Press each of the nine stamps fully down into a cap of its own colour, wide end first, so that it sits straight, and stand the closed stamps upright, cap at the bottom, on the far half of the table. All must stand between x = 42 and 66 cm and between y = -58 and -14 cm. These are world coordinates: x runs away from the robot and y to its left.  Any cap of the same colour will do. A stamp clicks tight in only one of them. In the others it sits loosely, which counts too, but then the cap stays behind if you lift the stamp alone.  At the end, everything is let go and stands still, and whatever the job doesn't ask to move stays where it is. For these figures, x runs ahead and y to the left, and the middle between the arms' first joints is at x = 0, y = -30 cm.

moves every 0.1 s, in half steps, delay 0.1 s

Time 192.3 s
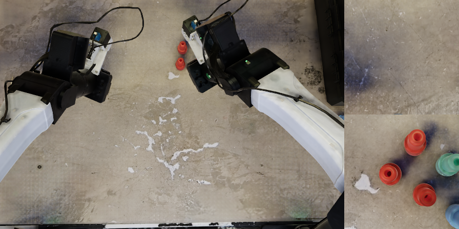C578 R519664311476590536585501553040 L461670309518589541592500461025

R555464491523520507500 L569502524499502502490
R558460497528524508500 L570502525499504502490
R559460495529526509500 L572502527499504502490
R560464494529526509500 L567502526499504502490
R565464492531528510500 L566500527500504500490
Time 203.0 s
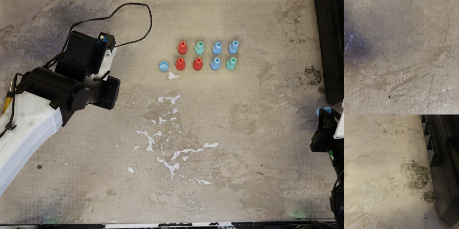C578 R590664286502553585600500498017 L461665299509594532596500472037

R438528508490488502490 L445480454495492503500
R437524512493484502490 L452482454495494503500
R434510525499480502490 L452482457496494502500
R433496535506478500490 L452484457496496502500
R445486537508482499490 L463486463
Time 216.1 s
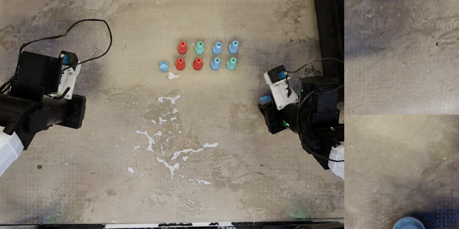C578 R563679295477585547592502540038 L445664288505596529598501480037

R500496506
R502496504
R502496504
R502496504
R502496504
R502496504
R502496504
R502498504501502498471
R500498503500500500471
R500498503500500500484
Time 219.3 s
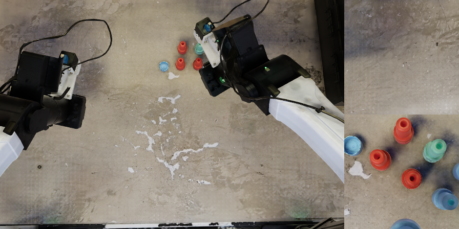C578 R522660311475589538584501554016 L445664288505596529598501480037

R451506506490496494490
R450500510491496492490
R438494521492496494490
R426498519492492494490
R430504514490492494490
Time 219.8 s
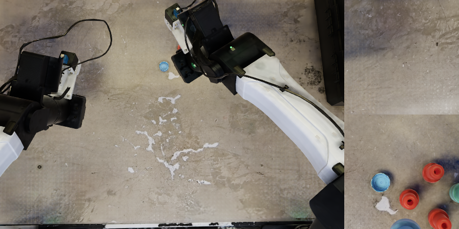C578 R507658317473589536582502558016 L445664288505596529598501480037

R459510505491496492490
R475518502491498492490
R480524502491498492490
R485536503491498492490
R493548496491498492490
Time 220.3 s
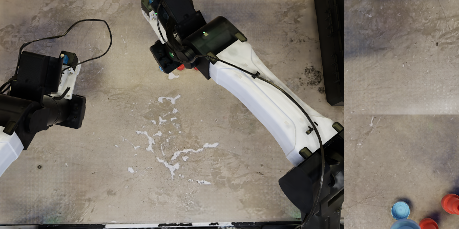C578 R497657321472590534580502560016 L445664288505596529598501480037

R502554486489498491490
R503546487491498492490
R505546488491498492490
R505548488491498492490
R503548487492498494490
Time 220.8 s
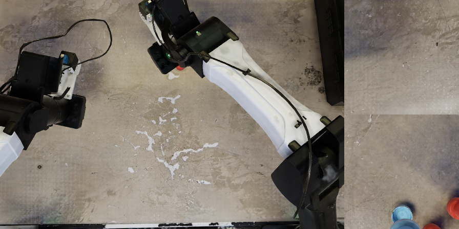C578 R496662321474591532580502560016 L445664288505596529598501480037

R505546488492498494490
R503544490492498494490
R501540493494498495490
R501536493494498495490
R502532491495498496490
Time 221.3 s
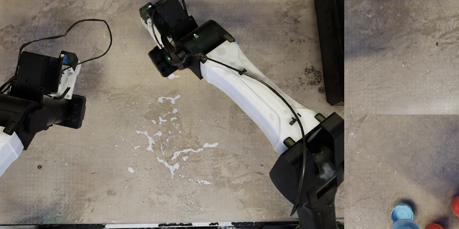C578 R497666321475592530580502560016 L445664288505596529598501480037

R502528491495498496490
R502524491495498496490
R501518493
R501518493
R501518493
R501518493
R501518493
R501518493
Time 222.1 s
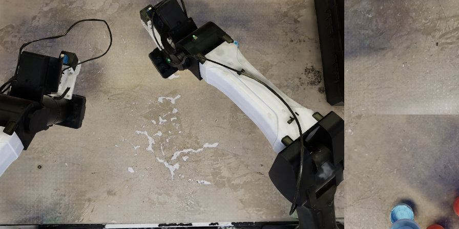C578 R497668320476593529580502560016 L445664288505596529598501480037

R500514494
R498508496
R498506496
R500504497
R500504497
R500504497
R500504497
R500504497
R500504497
R500504497
R500504497
R500504497
hold
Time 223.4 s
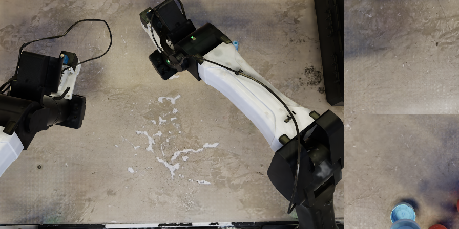C578 R497669320477593528580502560016 L445664288505596529598501480037

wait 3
R497510503
R493518505502500501490
R493526505
R495526503502500501490
R497522503
R499518502500500500490
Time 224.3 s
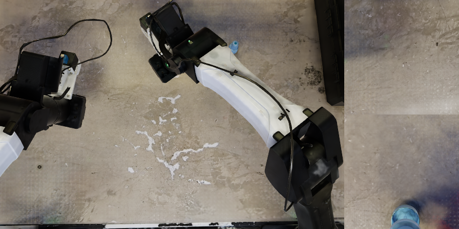C578 R497674319477594527580502561016 L445664288505596529598501480037

R501518498
R501516498
R501518498
R504522498
R503522497
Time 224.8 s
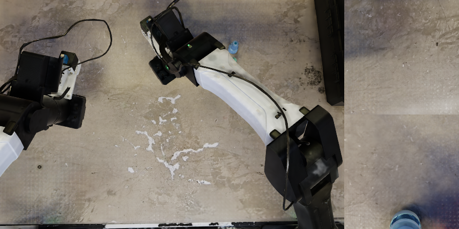C578 R497677319477593528579502561016 L445664288505596529598501480037

R503522497
R503516500498500499490
R500516503
R499516504500500500490
R498514506
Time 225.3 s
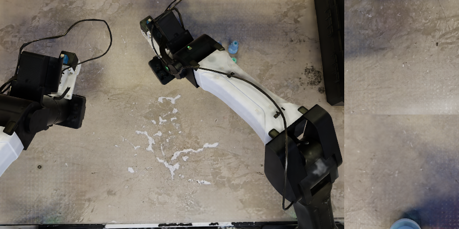C578 R496678320476592529579502561016 L445664288505596529598501480037

R496514507502500501490
R494514510503500503490
R495514509506500505490
R499516504506500505490
R505520497505500504490
R513524488503500503490
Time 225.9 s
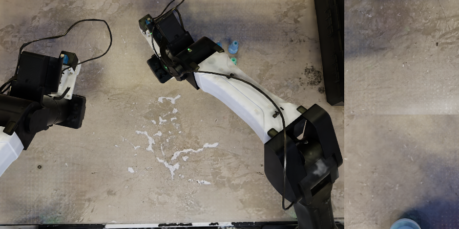C578 R495678322472590534579502561016 L445664288505596529598501480037

R520534480
R523542473502500501490
R530552465495500496490
R535558459491500492490
R537562456485500487490
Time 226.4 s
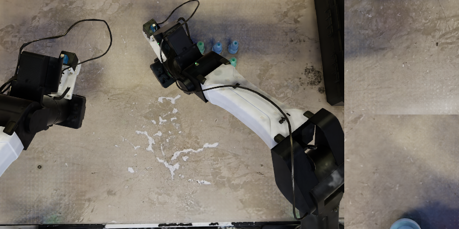C578 R495678321467585541579502561016 L445664288505596529598501480037

R539564454480500486490
R540570450476500482490
R542574447474500481490
R545578444471500478490
R548582441470500477490
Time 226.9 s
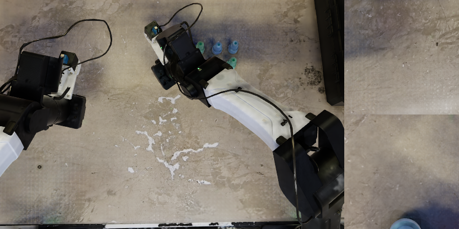C578 R495678321465583544579501561016 L445664288505596529598501480037

R550586438468500476490
R553590435467500474490
R553590435467500474490
R553590435467500474490
R553590435467500474490
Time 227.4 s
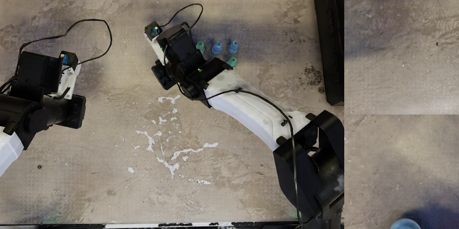C578 R495678321465582544579501561016 L445664288505596529598501480037

R553590435467500474490
R553590435467500474490
R553590435465500473490
R553590435465500473490
R553590435465500473490
